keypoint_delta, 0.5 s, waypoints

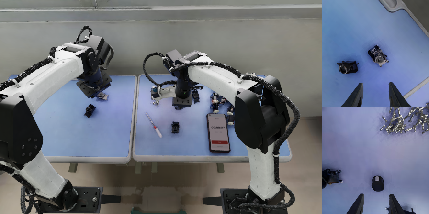R 73 669 350, -5 100 -2, 4 2 100, 36. L -244 612 377, -18 97 18, 72 0 70, 37. Camera 703, 0 89 45, 100 0 0

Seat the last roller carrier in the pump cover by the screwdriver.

R538500506401474504397470514 L500500500503500503497500497
